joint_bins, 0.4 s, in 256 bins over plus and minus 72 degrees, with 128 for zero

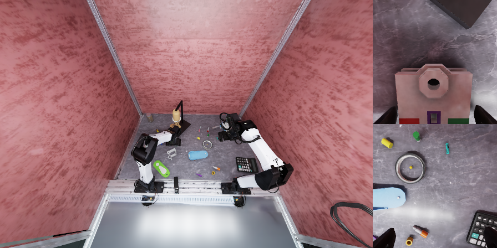R joints 15 81 84 -76 2 7, 285 -238 225, 29 4 -96, 13 -99 0, 94. L joints -26 107 64 -34 -6 -23, 346 161 20, 26 0 -97, -2 -100 0, 82. Camera -130 52 873, 64 0 -77, 1 -100 1

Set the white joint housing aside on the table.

128 128 128 128 128 128 255 128 128 128 128 128 128 224
